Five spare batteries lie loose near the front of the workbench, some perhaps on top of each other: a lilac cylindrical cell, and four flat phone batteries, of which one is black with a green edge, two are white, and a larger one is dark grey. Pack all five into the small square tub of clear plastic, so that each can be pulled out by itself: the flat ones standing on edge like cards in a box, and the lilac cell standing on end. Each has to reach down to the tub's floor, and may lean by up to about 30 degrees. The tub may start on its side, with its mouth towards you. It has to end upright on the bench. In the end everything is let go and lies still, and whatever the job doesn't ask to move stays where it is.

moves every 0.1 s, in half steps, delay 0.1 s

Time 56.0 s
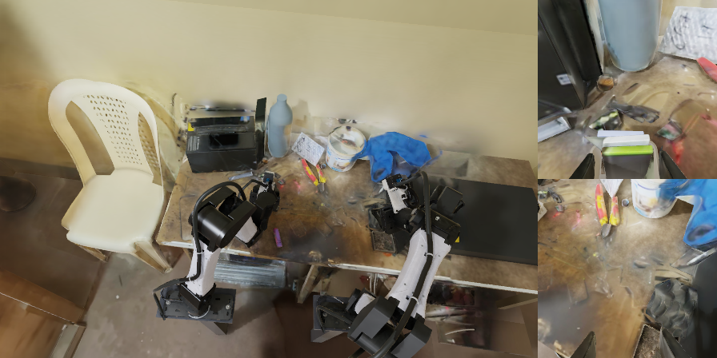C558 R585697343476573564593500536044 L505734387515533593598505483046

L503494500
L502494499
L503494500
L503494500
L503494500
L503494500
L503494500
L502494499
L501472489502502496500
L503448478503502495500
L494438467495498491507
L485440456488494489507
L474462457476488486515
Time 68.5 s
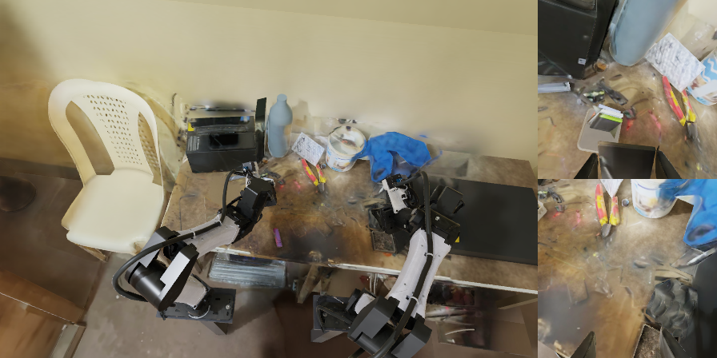C558 R585697343476573564593500536044 L503714375525550583591459498041

L495510517513498510500
L492504509510498510500
L491502505507498509500
L492500506506498508500
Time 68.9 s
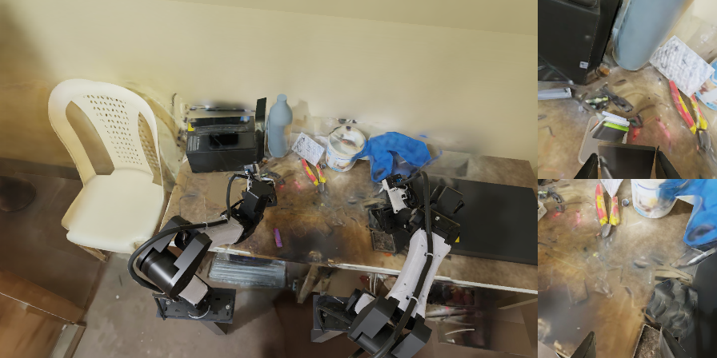C558 R585697343476573564593500536044 L503718378522547585592461497041

L491500507506498508500
L489500509506498508500
L488498507506498508500
L491494507505498506500
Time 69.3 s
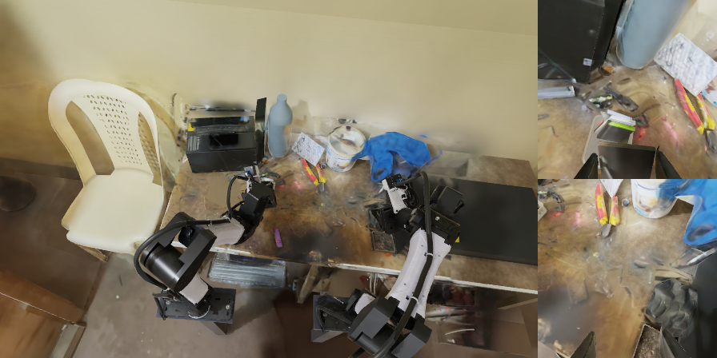C558 R585697343476573564593500536044 L502721378521547586593462498041

L494488505505498506500
L494484505507498505500
L497482505507500505500
L497482505505500503500
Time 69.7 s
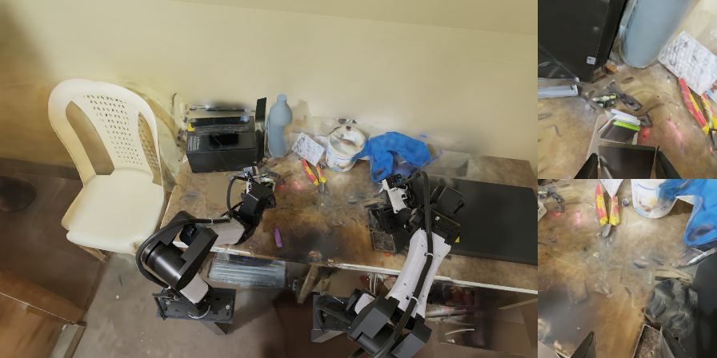C558 R585697343476573564593500536044 L501722378520547586593463498041

L497484505505500503500
L497482505505500503500
L498484504505500503500
L498482504505500503500
L498482504505500503500
L498484504505500503500
L498482504505500503500
L498482504505500503500
L501488517511502504500
L505492532518504506500
L505504535519504508500
L504510530516504510500
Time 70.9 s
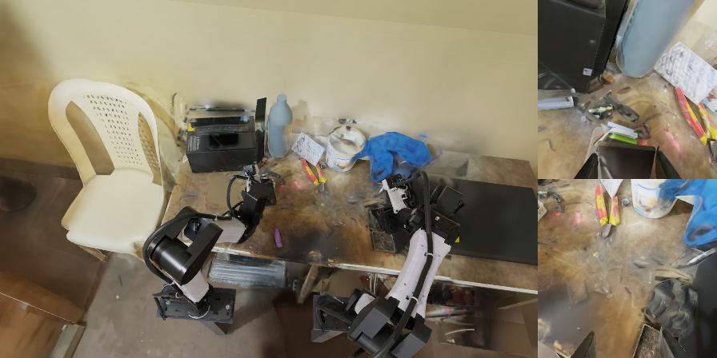C558 R585697343476573564593500536044 L502722383521540589592462496041

L502516522510504510500
L500518516506502511500
L493514511503500510500
L487506510502500509500
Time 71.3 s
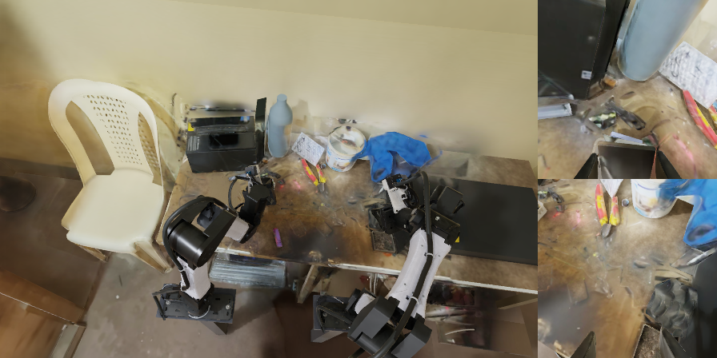C558 R585697343476573564593500536044 L502727385520538590593465494041

L493496511505504516500
L505498509510510525500
L513498507514514530500
L515498506513516533500
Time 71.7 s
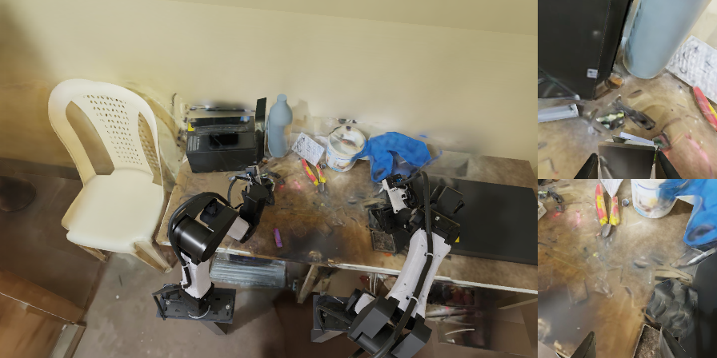C558 R585697343476573564593500536044 L501729386519538591595470493041

L514500504512516531500
L514500504512514528500
L515502503512514528500
L515504503511512527500
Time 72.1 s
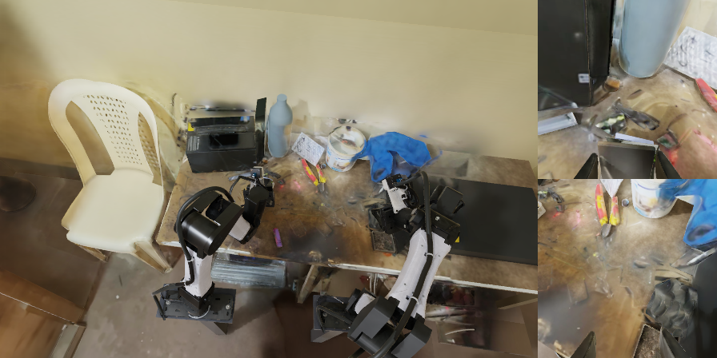C558 R585697343476573564593500536044 L502731387519536592598483486041

L514498502508510519500
L512496498504508515500
L512496498503506510500
L510496500502504509500
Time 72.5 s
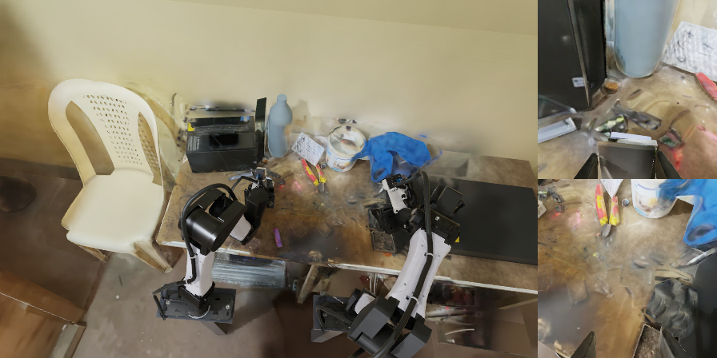C558 R585697343476573564593500536044 L502731388520534592598490483041

L510496500502504506500
L510496500502504506500
L510496500502504506500
L509496498501504507500
L509496498501504507500
L510494500502504506500
L510494500502504506500
L509496498501504507500
L509496498501504507500
L509496498502504506514
L509496498502504506511
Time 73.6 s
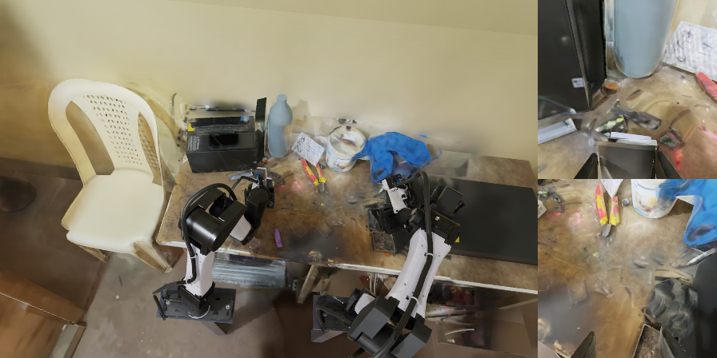C558 R585697343476573564593500536044 L502731388520534592598491483043

L510494500502504506506
L510490500502504506500
L510488500504504505500
L510488500
L510488500
L510488500
L510488500
L510488500
L510488500
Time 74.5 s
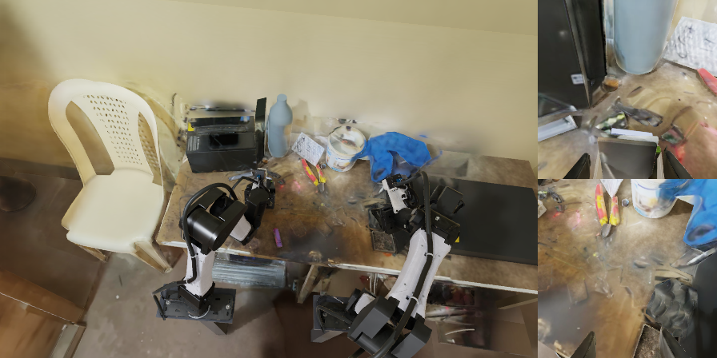C558 R585697343476573564593500536044 L502732388519535592598492482052

L510488500
L508488501
L507488502
L502488503
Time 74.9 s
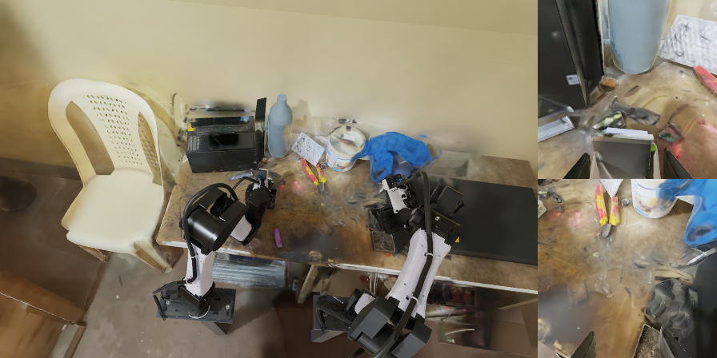C558 R585697343476573564593500536044 L503732387520535592598494481052

L502488503
L502490503
L502490503
L502490503
L502488503
L501488504
L501488504
L501490504
R472512497490500497500 L496466495503498495500
R445524492481502495500 L493444485505498493500
R450524491481506495500 L492442486508498494500
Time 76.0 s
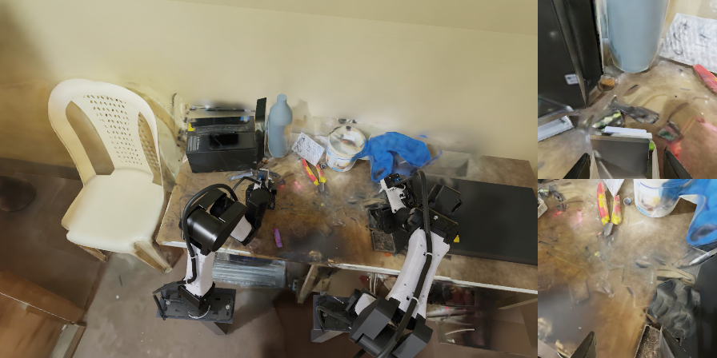C558 R582697344475574562593500537044 L503731386520535591598495480052

R452532485478512495500 L483440478505502496500
R446540484473516496500 L469454468497506500500
R433544484469516494500 L463444460496512501500
R462534487478518495500 L476450476500510497500
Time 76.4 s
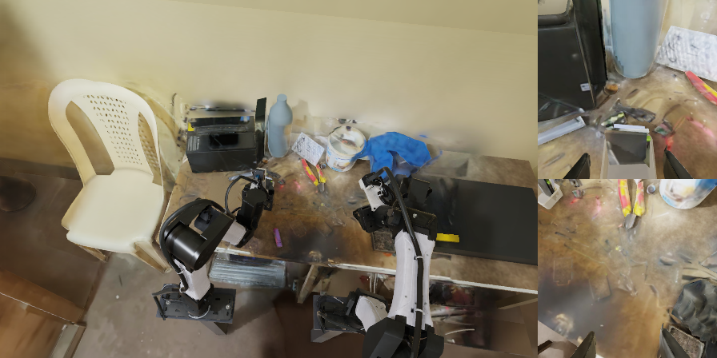C558 R568701343476582552591501540044 L499722381522536591597495478052

R466534486479520493500 L468458477499514498500
R455538485477518493500 L457470465492520503500
R435540483474516493500 L445462457492524503500
R462536487478518492500 L470458472499522498500
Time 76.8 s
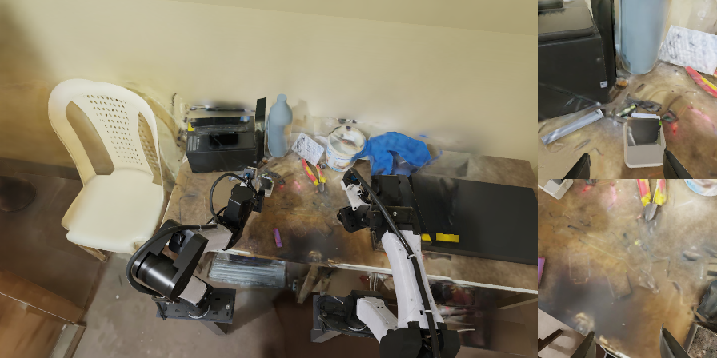C558 R559703342479586546592502539044 L492718377525540588597496474052

R463532489480520491500 L475462469499524498500
R454530491480518491500 L466472461492526503500
R437530491477516490500 L451458455494528502500
R460514498487516493500 L475458469502524499500
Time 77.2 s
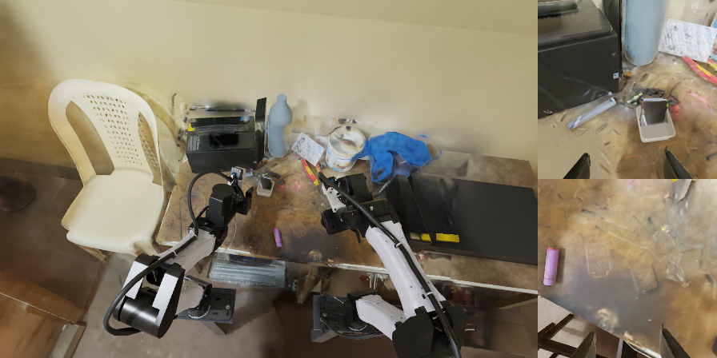C558 R548709339482592534593504537044 L484713371531546583594496467052

R458508502489518493500 L480452472504528499500
R447508501488516492500 L473452466498530501500
R429516501483514491500 L457434465501530502500
R453512502489514493500 L481424482512528498500
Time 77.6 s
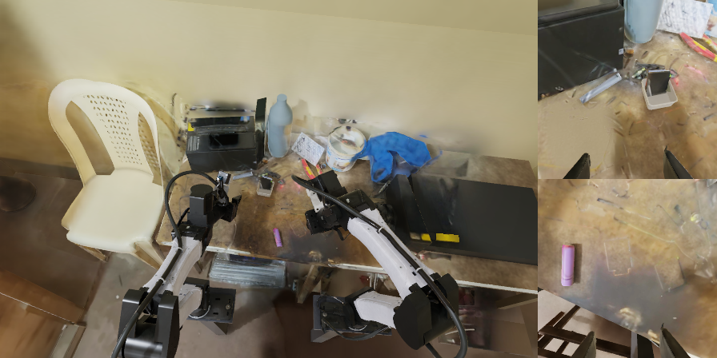C558 R537713337487596523594504534044 L474712363537555575591493459052

R453510502489514493500 L482424481514530499500
R444508501489512493500 L472434468506530501500
R426516500484510492500 L457426465507532502500
R450512499489510493500 L478426482517530502500
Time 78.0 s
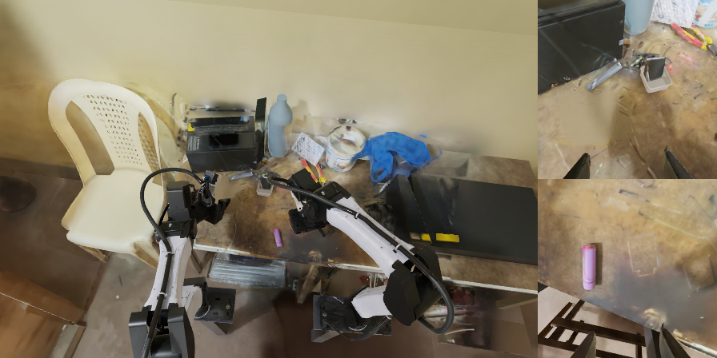C558 R528715337491598516595504531044 L468708358543559569588490453052

R449514500488512494500 L479426483518534503500
R439516500485510494500 L470438472508534504500
R426524500481510492500 L454434475509532505500
R443538505484508492500 L455444492519532511500
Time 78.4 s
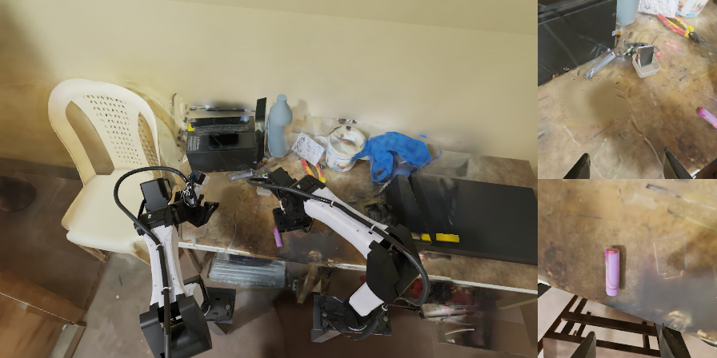C558 R517719337496600506596502527044 L460701351551563558582485444052

R463542511489508493500 L458462505524528514500
R478538515492506493500 L463478509521522514500
R483528514496504495500 L472480507516516510500
R487522516 L479484512513510507500
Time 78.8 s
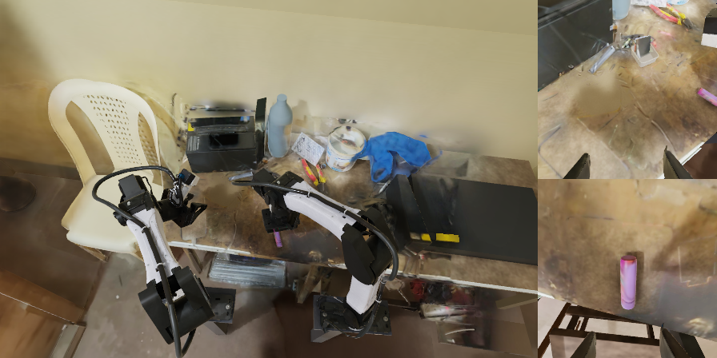C558 R513726338500600499597500524044 L454700350554564555576491436052

R492518516 L483488514512506506500
R497518518504502499500 L484492512510502503500
R501518514 L483494514508498501500
R504522512 L484498512506498501500
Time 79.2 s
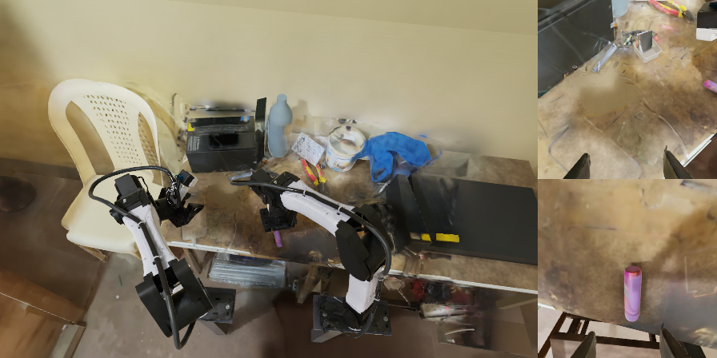C558 R511728339500600499597500524044 L452700351553564555574496433052

R506524511502500496500 L485502510
R510528510501500494500 L485506507502496499500
R513526507499500493500 L487504506
R517522505499500493500 L491502502
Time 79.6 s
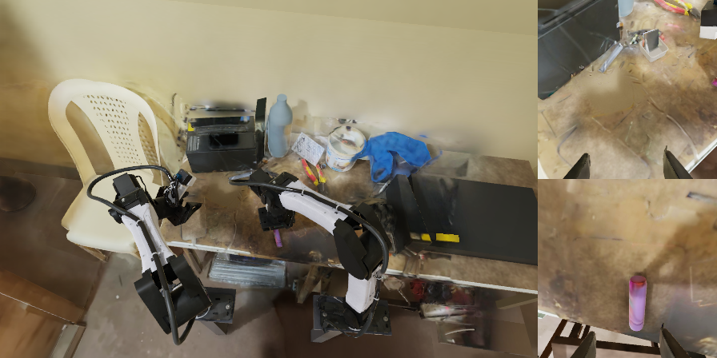C558 R510729341499600501597501524044 L450701353552564557574500433052

R518520503499500493500 L494502499
R518518503499500493500 L497502500
R517518502499500493500
R517518502499500493500
R517518502499500493500
R517518502499500493500
R517518502499500493500
R514514502499500493500
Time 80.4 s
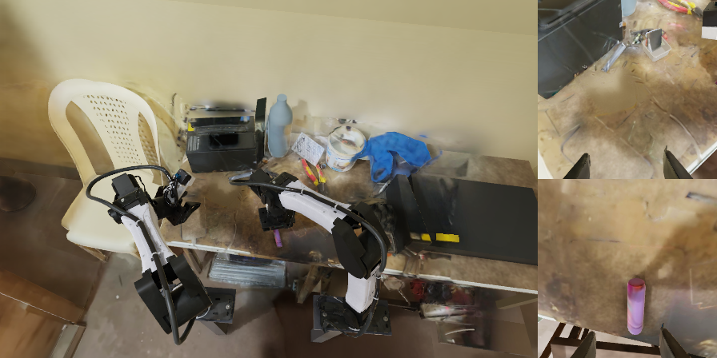C558 R511730341500600500597500523044 L449701353551564557575500434052

R508508501
R504504502
hold
hold
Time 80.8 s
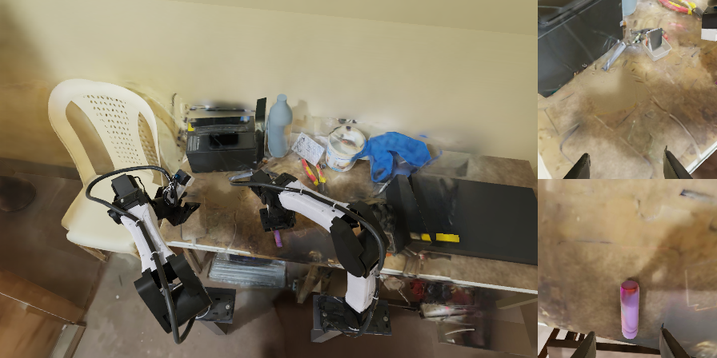C558 R512732341502600500597498523044 L449701353551564557575499434052

hold
hold
hold
R503518500
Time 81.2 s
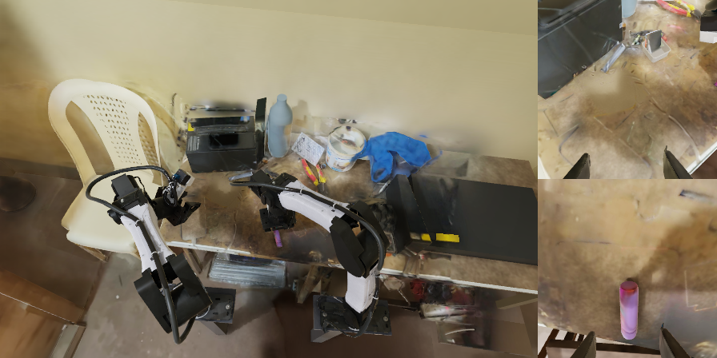C558 R512732341502600500597498523044 L449701353552563557575498434052

R503532500
R504538499
R504532499
R503518500
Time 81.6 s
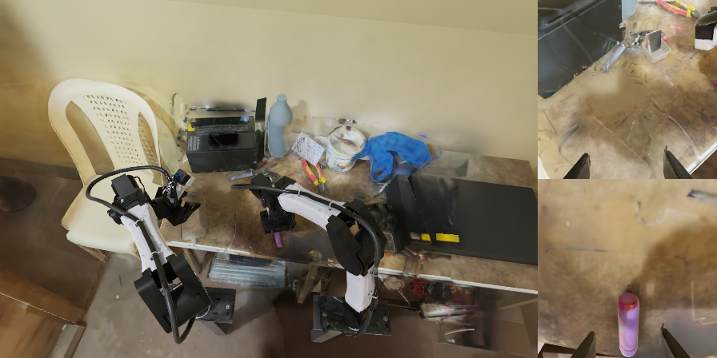C558 R512737341502600500597498523044 L449701353552563557575498434052

R501514502
R500514500
R500518500
R502518499
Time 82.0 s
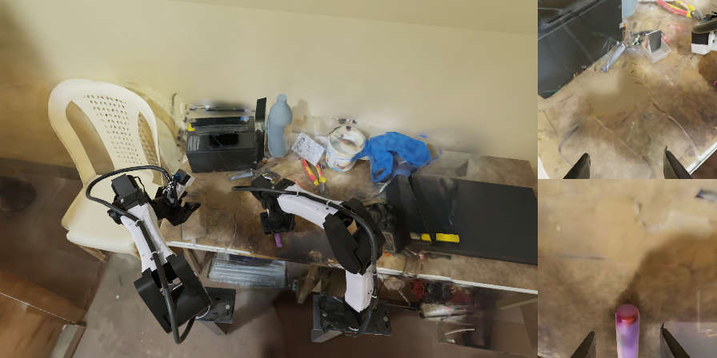C558 R512740342502600500597498524044 L449701353552563557575498434052

R502518499
R502514499
R502508499
hold
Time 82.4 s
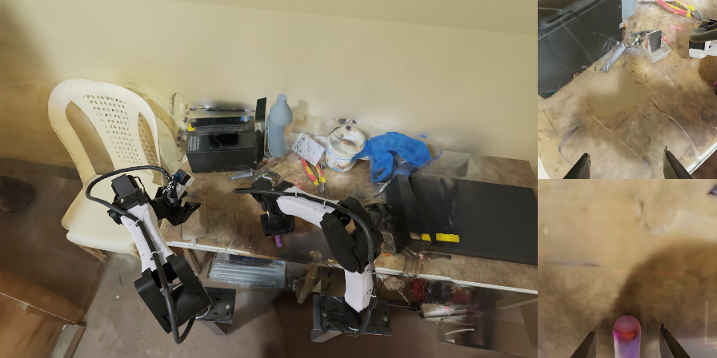C558 R513743342502600500597498524044 L449701353552563557575498434052

hold
hold
R500500500500502500495
R498500501500502500495
R498498501500502500492
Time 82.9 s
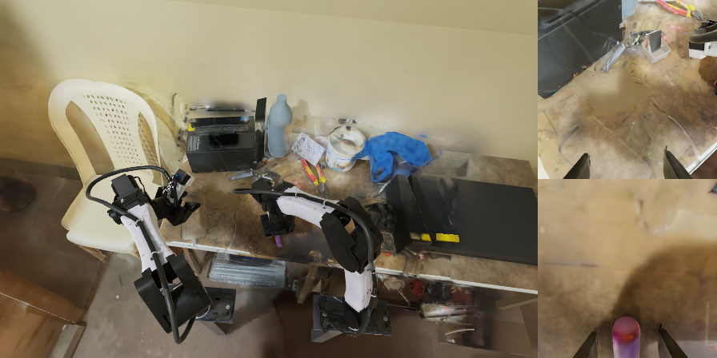C558 R513743342502600500597498524040 L449701353552563557575498434052

R498500501500502500492
R498498501501502502492
R498498501501502502492
R500498500500502500492
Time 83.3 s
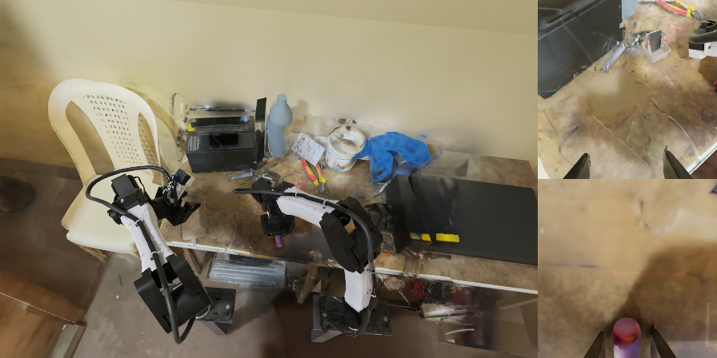C558 R513743342502600500597498524029 L449701353552563557575498434052

R500498500500502500492
R500496500500502500492
R500496500500502500492
R500498500500502500492
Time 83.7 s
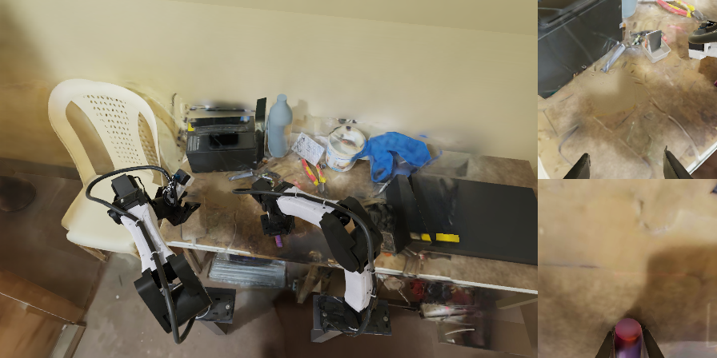C558 R513743342502600500597498524018 L449701353552563557575498434052

R500498500500502500495
R500498500500502500495
R492472509505502503506
R485448517512502506500
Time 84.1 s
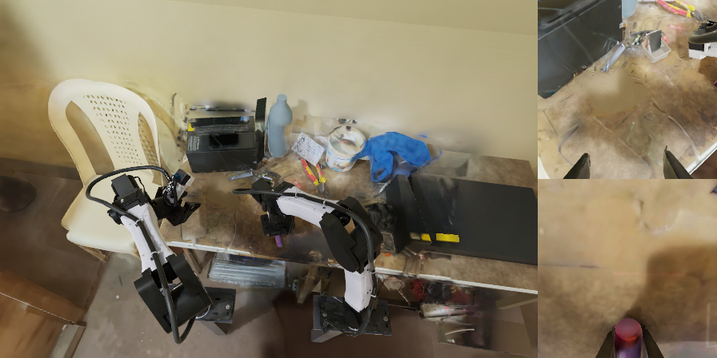C558 R513743342502600500597498524018 L449701353552563557575498434052

R480430523525504508500
R472414532536508510500
R470410539549512510500
R466420537554512510500
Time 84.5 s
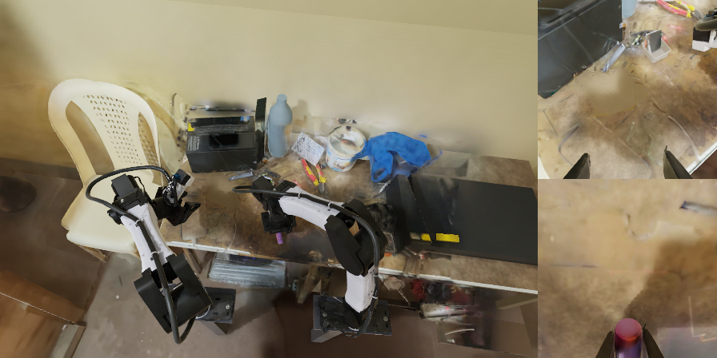C558 R513738344502600509598496522018 L449701353552563557575498434052

R469430535557514508500
R482440529554516503500
R484442531552518502500
R485440532554518503500
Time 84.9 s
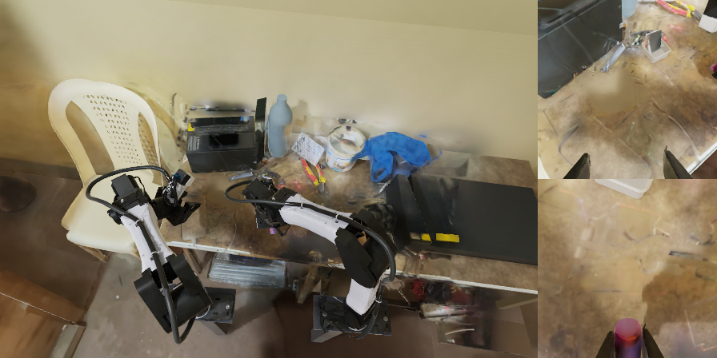C558 R507731350499593535598494517018 L449701353552563557575498434052

R485436535557518504500
R486434534557518504500
R488432533557520504500
R488430530557520504500
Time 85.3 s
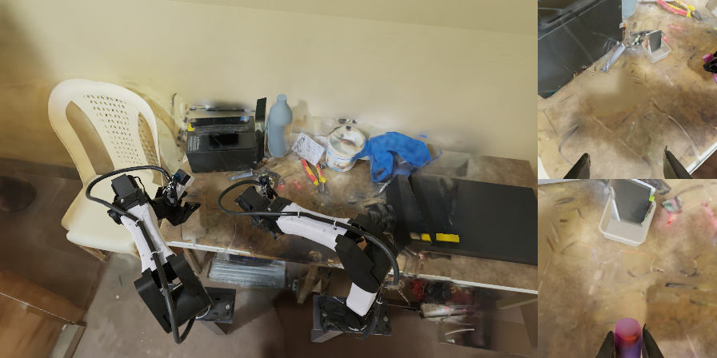C558 R503726357502579561599491508018 L449701353552563557575498434052

R488428530558518505500
R489430532558518505500
R492434529555518502500
R493438526554518498500
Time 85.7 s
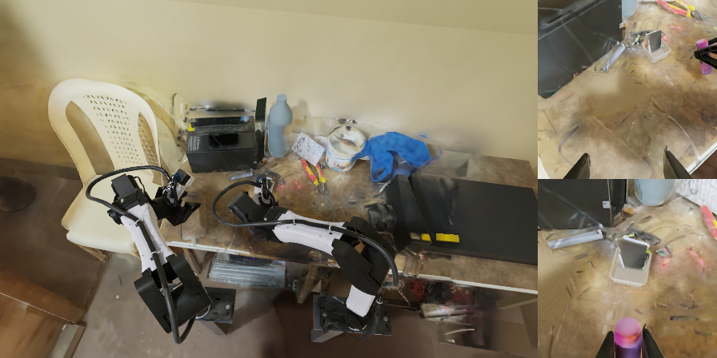C558 R500719362503561579600495499018 L449701353552563557575498434052

R493446521552518494500
R497456515549516491500
R498472514545516489500
R501486514538516487500
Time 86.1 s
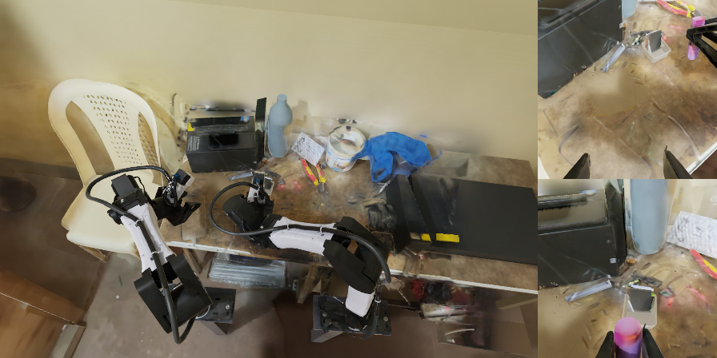C558 R496711368508535593599504490018 L449701353552563557575498434052

R507518512523514484500
R512536508512510483500
R511538507504508486500
R507526505503506490500
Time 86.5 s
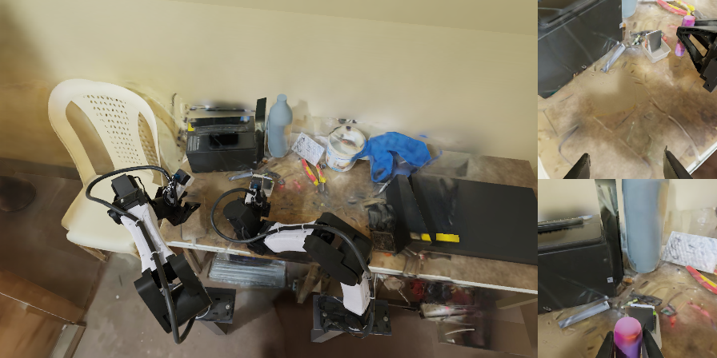C558 R496714371514521597599503485018 L449701353552563557575498434052

R508518504503504495500
R511512504503504498500
R514516504501504494500
R514514504499504496500
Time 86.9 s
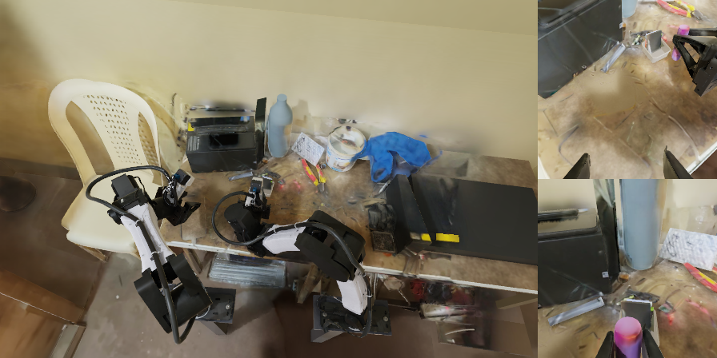C558 R497718372516520597599500484018 L449701353552563557575498434052

R512512503
R510512503
R510514503502504499500
R507510502
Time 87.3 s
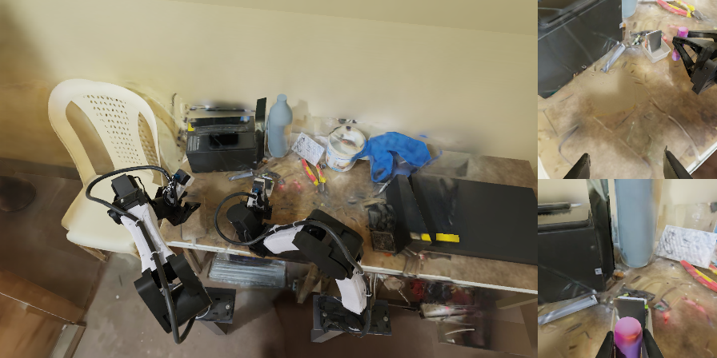C558 R499721373517520596598499482018 L449701353552563557575498434052

R506504501
R503496500
R503496500
R503496500
R503496500
R503496500
R503496500
hold
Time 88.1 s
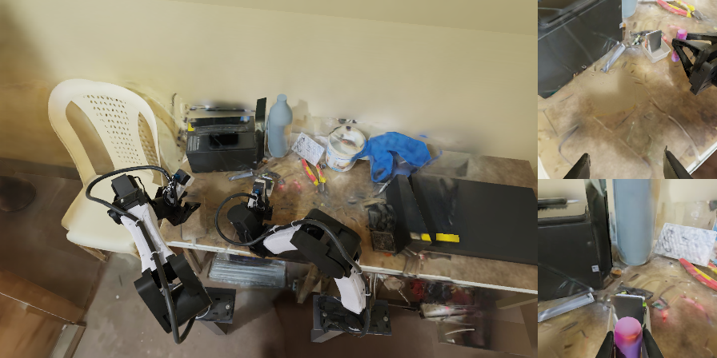C558 R499722373518520596598498482018 L449701353552563557575498434052

hold
hold
hold
hold
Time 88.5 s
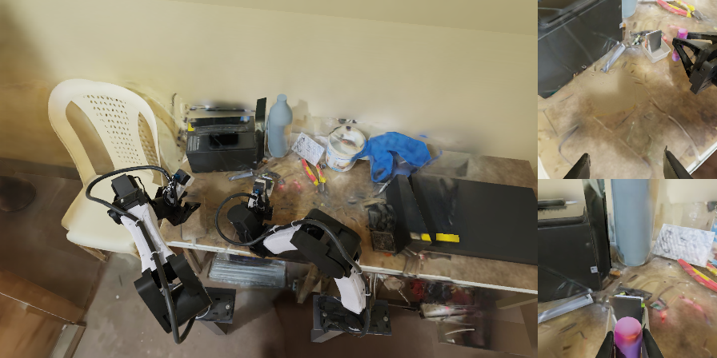C558 R500722373519519596598498481018 L449701353552563557575498434052

R502500529504504499500
R505504555507510499500
R506506552505508496500
R496498539512504496500
R487486528522498498500
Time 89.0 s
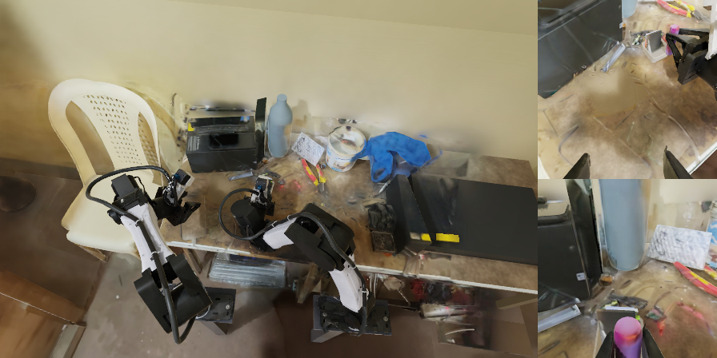C558 R502724379524516596597499476018 L449701353552563557575498434052

R488494527523496490500
R494506525519498479500
R494522518508498478500
R487530513499496480500
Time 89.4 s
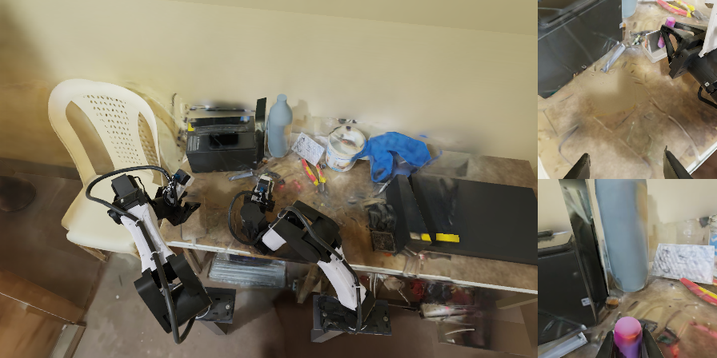C558 R503725383524501597597504476018 L449701353552563557575498434052

R483520511500496490500
R482504509
R482502509
R483504508
